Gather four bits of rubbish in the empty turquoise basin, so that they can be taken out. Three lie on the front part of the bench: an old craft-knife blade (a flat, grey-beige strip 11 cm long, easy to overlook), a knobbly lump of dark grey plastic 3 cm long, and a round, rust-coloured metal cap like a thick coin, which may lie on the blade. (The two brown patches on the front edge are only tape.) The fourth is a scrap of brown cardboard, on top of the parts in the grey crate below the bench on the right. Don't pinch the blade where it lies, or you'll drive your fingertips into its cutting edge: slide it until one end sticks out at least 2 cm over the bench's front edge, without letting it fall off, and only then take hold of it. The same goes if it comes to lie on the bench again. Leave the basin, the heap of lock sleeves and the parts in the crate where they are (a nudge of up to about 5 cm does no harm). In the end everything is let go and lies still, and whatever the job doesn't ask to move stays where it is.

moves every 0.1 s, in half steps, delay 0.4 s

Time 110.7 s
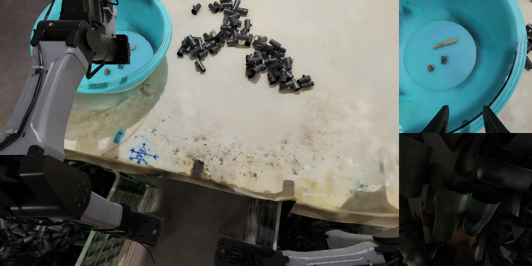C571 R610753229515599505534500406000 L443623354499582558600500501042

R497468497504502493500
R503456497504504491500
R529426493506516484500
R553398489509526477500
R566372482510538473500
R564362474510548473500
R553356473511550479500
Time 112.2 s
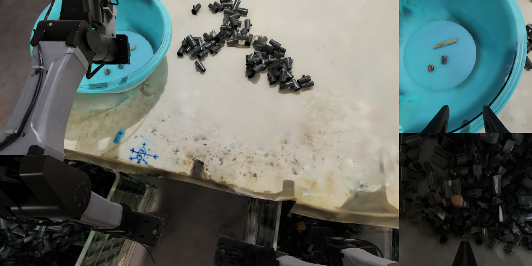C571 R606714223524597505500505400000 L443623354499582558600500501042

R494352491501504506500
R494348491
R489348490
R483370490499504504500
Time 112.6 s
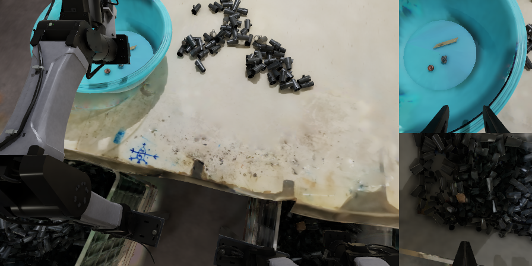C571 R606693223526597505496507400000 L443623354499582558600500501042

R481390490501504504500
R481428490
R487452491
R496466491
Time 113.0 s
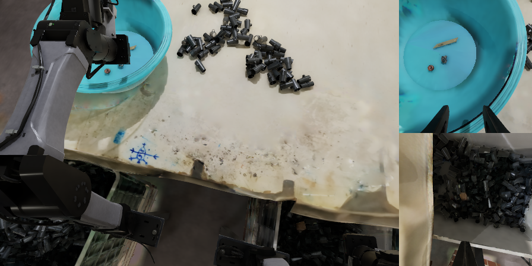C571 R608672223525597506496507400000 L443623354499582558600500501042

R506466492500504492500
R515464492502504489500
R517466494501504487500
R513476495500502490500
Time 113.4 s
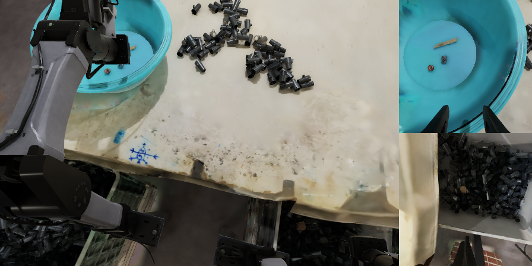C571 R605665222520598505496506400000 L443623354499582558600500501042

R506490499
hold
hold
hold
